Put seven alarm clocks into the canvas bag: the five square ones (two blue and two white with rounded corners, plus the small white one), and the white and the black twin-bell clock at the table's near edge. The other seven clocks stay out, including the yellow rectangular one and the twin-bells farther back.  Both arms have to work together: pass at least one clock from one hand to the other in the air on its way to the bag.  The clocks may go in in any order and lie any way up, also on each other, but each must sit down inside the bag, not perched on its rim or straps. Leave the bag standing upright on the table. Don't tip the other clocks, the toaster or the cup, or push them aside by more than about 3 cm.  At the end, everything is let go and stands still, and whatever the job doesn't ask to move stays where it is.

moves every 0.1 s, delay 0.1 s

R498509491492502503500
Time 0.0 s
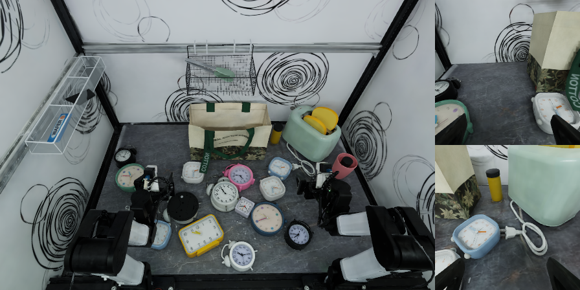C551 R592700376486533593599507512094 L448691371505515599600500495094

R497518482483503506500
R492520465474506510500
R491520451468508514500
R488516440464511516500
R489516434461514518500
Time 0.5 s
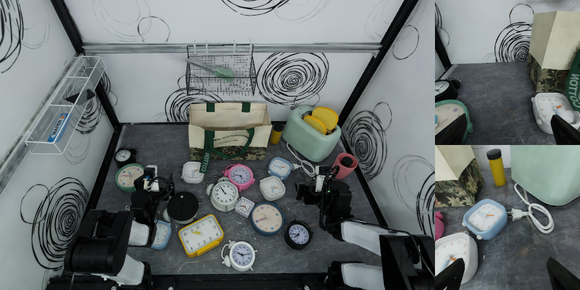C551 R588701364484550585598520506094 L448691371505515599600500495094

R488514427456518518500
R489512420453521519500
R487513412447525516500
R485513406443528514500
R484517418445524508500
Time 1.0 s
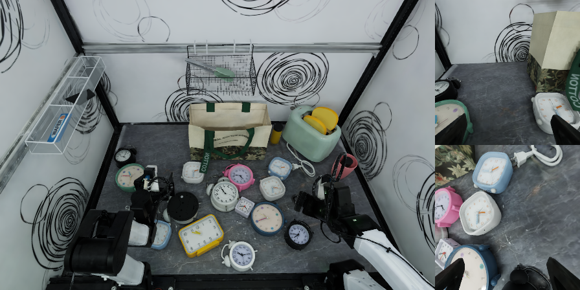C551 R578698341480580556590538478094 L448691371505515599600500495094

R486519432451521503500
R495521457465515498500
R500517477479509496500
R503507490491506498500
R502500496496503499500
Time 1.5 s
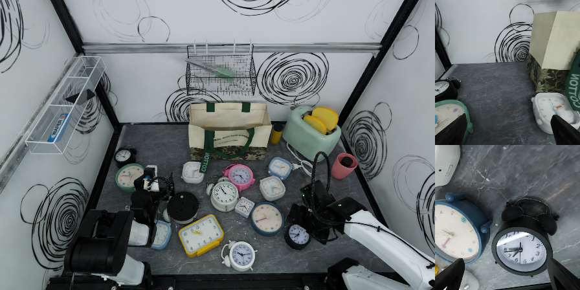C551 R574706326486597519585522452094 L448691371505515599600500495094

R502497497498502500500
R502497497
R501497497
R501497497
R501497498
R501497499
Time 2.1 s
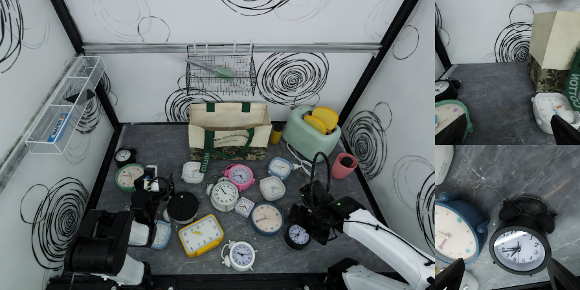C551 R574706325487597518585521451094 L448691371505515599600500495094

hold
hold
hold
hold
hold
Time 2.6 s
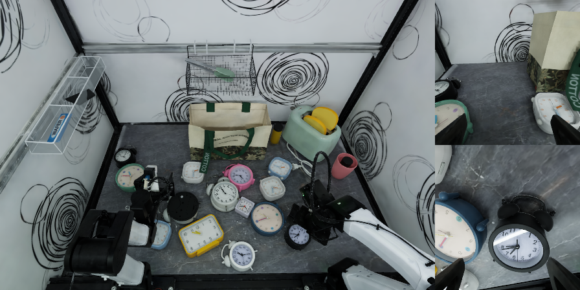C551 R574705325487598517584520450094 L448691371505515599600500495094

R500503500499500499500
R500507498496500498500
R502514496492500496500
R503520493488500494500
R504527492487500493500
R505530493487500492500
R503526500496500496500
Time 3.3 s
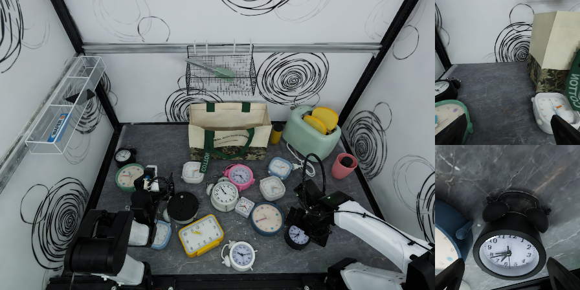C551 R575713323494600502585506448094 L448691371505515599600500495094

R501521506505500499500
R501515502505500500500
R502510497502500499500
R502507497
R503506496
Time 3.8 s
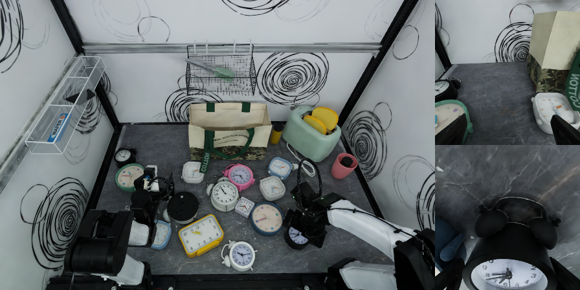C551 R575717324493600503584508447094 L448691371505515599600500495094

R503506496
R503506495
R503506495
R503506495
R503505496
R503503498
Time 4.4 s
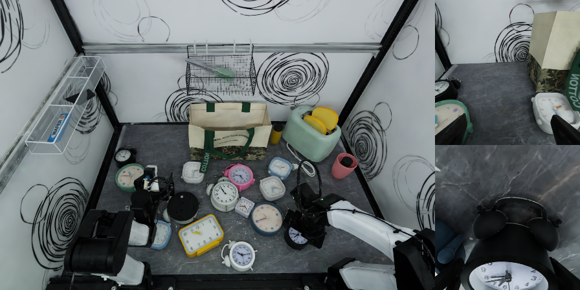C551 R575718323494600504584507447094 L448691371505515599600500495094

R502502499
hold
hold
hold
hold
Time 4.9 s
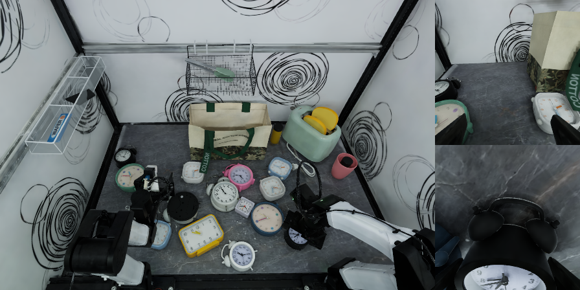C551 R575719323495600504585507447094 L448691371505515599600500495094

R500500500499500500477 L506508498493502497460
R500500499499500500477 L513516496486504494460
R500500500499500500485 L523513492479507489465
R500500500499500500485 L532507489475509484485
R501498498498500500485 L546495485470512477492
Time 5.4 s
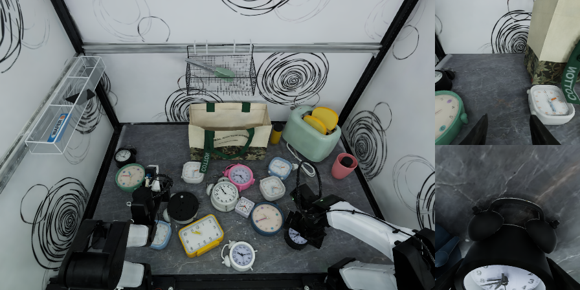C551 R575719323495600504585507447086 L452691370510526596599493491041

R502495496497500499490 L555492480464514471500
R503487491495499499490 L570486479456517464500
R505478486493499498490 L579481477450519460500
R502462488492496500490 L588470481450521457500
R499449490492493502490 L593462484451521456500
